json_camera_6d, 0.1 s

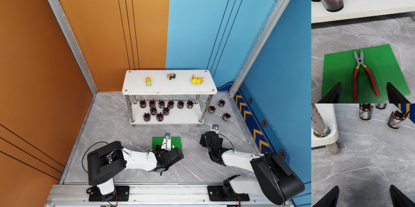R 347 216 913, 25 -19 95, 96 17 -22, 79. L 67 260 851, 17 -16 97, 98 13 -15, 71. Camera 874, 0 -66 -76
{"right": {"position": [0.347, 0.216, 0.913], "rotation": [0.120, -0.967, -0.224, 0.961, 0.170, -0.220], "gripper": 0.079}, "left": {"position": [0.067, 0.260, 0.851], "rotation": [0.107, -0.979, -0.175, 0.980, 0.134, -0.149], "gripper": 0.071}}

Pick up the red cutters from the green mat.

{"right": {"position": [0.395, 0.168, 0.925], "rotation": [0.077, -0.933, -0.351, 0.983, 0.130, -0.132], "gripper": 0.080}, "left": {"position": [0.063, 0.274, 0.848], "rotation": [0.075, -0.986, -0.149, 0.995, 0.084, -0.055], "gripper": 0.073}}
